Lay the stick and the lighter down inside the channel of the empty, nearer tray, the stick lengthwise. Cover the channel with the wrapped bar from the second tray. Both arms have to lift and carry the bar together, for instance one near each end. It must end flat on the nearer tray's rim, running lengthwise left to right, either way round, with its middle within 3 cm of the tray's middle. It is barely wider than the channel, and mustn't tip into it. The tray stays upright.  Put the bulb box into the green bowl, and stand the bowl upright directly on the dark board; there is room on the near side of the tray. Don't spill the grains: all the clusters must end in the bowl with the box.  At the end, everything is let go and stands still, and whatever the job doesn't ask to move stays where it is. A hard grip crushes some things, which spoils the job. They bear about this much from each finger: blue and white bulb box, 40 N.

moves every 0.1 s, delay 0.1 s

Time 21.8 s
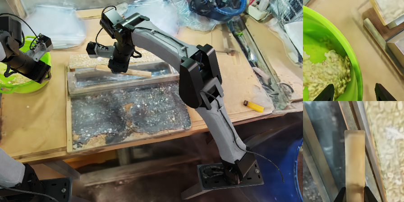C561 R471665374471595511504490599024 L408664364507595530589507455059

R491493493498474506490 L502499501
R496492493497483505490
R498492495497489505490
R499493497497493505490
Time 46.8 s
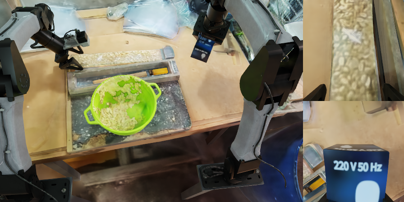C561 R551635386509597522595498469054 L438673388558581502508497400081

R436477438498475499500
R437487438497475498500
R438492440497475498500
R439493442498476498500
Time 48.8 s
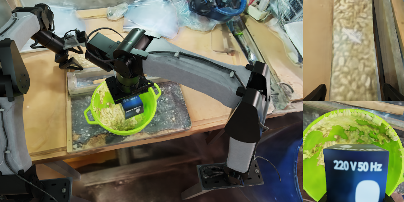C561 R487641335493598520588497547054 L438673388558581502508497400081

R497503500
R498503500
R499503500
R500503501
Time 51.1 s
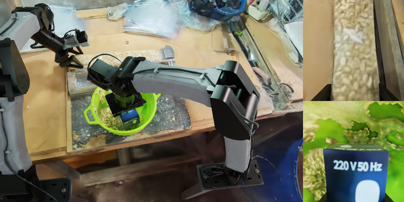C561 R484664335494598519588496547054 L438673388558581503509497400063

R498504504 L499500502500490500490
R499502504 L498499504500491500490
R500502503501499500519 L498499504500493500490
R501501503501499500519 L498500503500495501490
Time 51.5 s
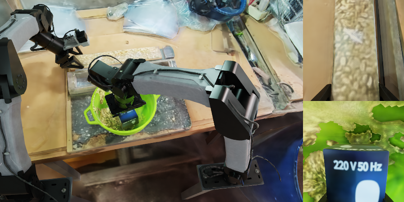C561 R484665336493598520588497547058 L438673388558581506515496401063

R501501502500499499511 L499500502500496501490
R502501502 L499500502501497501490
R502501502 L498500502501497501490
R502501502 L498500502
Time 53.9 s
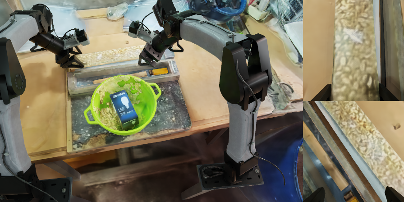C561 R500661393448584517526497596083 L438673389558581509519496402063

R483489532510463525500
R486488519505469521500
R490490502500476516500
R492492493497482513500
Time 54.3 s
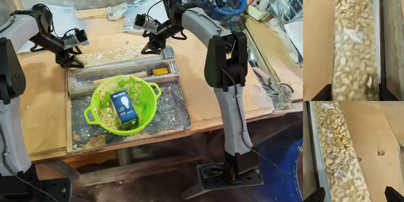C561 R498662407432573511502487599083 L438673389558581509519496402063

R494492485494487510500
R494489485494491508500
R494488487495494508500
R495489488495496507500
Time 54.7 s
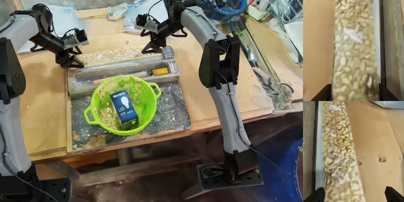C561 R497663407429570503491487599083 L438673389558581509519496402063

R495490490495497507500
R495490490495497506500
R496491492496498506500
R497492496498499505500
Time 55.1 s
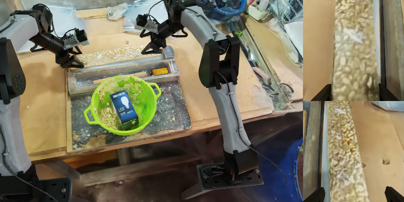C561 R497662405427569500490489599083 L438673389558581509519496402063

R498495498499499503500
R499497499
hold
hold
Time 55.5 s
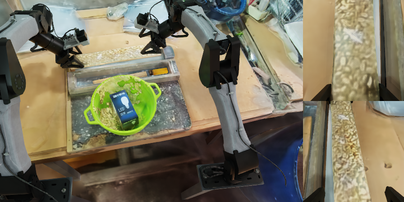C561 R496660404425566498489491599083 L438673389558581509519496402063

hold
hold
hold
hold
hold
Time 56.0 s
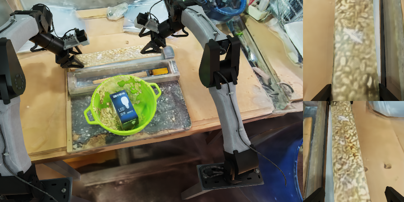C561 R496660405425566498489490599083 L438673389557581509519497402063

hold
hold
R501502500501501497506
R501502500502502494506
R501506500502503492500
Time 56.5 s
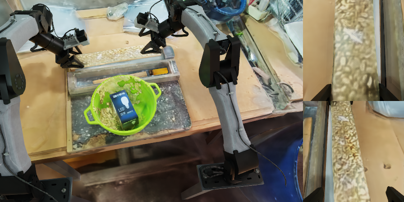C561 R496660405425566498489490599088 L438673389557581509519497402063

R502509499502504490500
R503515498500504490500
R501516498500503490500
R498511500501502493500
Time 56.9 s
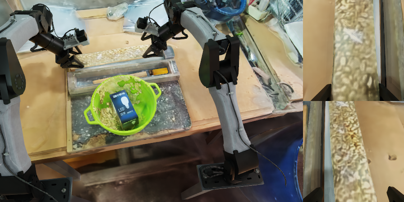C561 R498666404431572499490493599089 L438673389557581509519497402063

R497514499500502495500
R497514499499502496500
R497515498498502496500
R497513499499502497500
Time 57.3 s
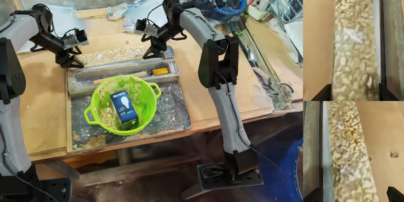C561 R498667404433574499491493599089 L438673389557581509519497402063

R497513499499501497500
R496512499499501497500
R496512499499501497500
R496511499499501497500
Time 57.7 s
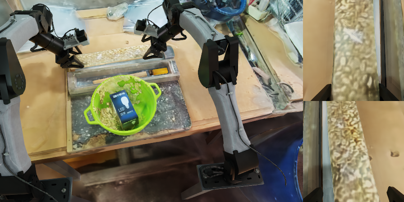C561 R499667404433574499491493599089 L438673389557581509519497402063

R496510499
R496507499
R498505500
R500503501
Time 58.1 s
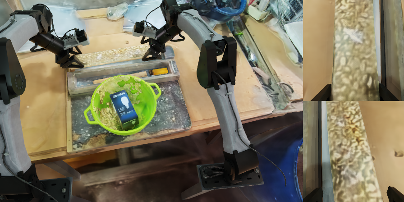C561 R497669403435576498491494599089 L438673389557581509520497402063

R501503502
R501503501
R501503500
R501502500
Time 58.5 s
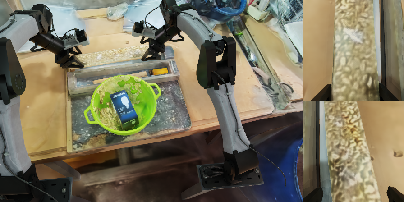C561 R497670404435576499491494599089 L438673389557582509520497402063

hold
hold
R501501499500500500460
R501500500500500500460
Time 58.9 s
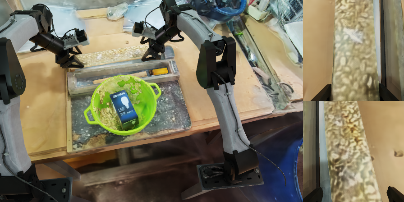C561 R497670404435576499491493599080 L438673389557582509519497402063

R501500498499500500478
R502500497498500500478
R501500497498500500478
R501495497 L501494500
R500489497 L501489500
R500475498501500500490 L501474500502500500490
R500460498503500501490 L500460501503500500490
R502446497505500501490 L502446499506500501490
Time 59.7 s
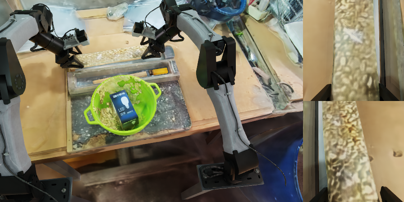C561 R497669404435576499491493599071 L438672389557582508519497402063

R504435495508500501490 L504437497508500500490
R511437483504498501490 L512444485504501498490
R517439472502496501490 L520454476500502495490
R526456459500494500490 L528474465497502493490
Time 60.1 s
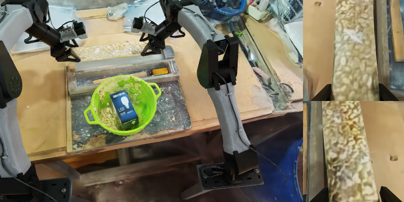C561 R497660401435576499489492599069 L438658386552585512518502402063

R532474450498492500490 L533494456494502493490
R530486453500491502490 L532507458496502493490
R526486467505492504490 L528509471501502493490
R518485482510493506490 L522510484504502494490
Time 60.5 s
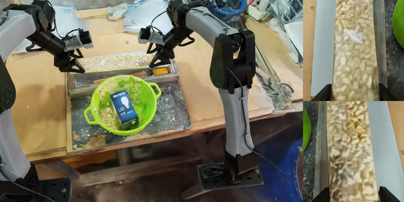C561 R506663384439578486484504599067 L446660371553585502517492402063

R513486490512494507490 L519510493507503494490
R508489496511495506490 L513510499506503495490
R505491499509495505490 L509510502505502495490
R504490500507496503490 L508505504503502496490
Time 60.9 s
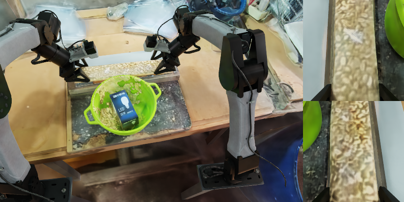C561 R509664380437576488481500598066 L449664366555584504517494402063

R504489500506496502490 L507502504503502496490
R503488500505497502490 L507499504503502496490
R503488500505497502490 L507499504503502496490
R503488500505497502490 L507499504503502496490
R503488500505497501490 L507499504503502496490
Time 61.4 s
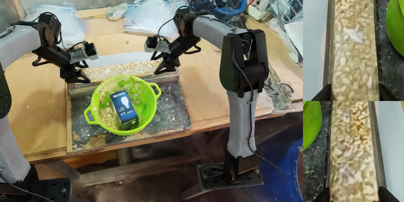C561 R509664380436576488480499598065 L449665366555584505517494402063

R503488500505497501490 L507498504503502497490
R502488499505497501490 L506498503502502497490
R501489499504497501490 L505498503502502497490
R499489499504497501490 L503498502501502497490
